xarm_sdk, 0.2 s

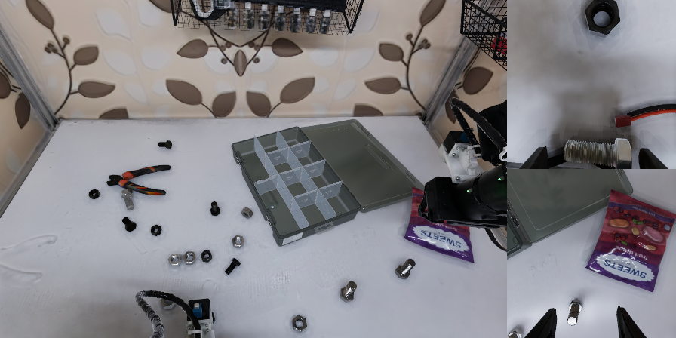R 296 -345 142, 40 -6 -91, -14 -99 0, 49. L 72 55 24, 24 4 -97, 8 -100 -2, 72. Camera 10 -13 571, 68 -2 -74, -3 -100 0
right.set_servo_cartesian([296.3, -344.9, 141.5, 180.0, -23.9, -8.0])
right.set_gripper_position(443)
left.set_servo_cartesian([72.3, 54.7, 23.6, -178.9, -13.8, 4.1])
left.set_gripper_position(652)

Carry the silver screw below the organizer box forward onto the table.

right.set_servo_cartesian([296.1, -344.9, 141.4, 180.0, -23.9, -8.0])
right.set_gripper_position(447)
left.set_servo_cartesian([72.3, 53.9, 14.3, -179.3, -13.8, 4.3])
left.set_gripper_position(646)
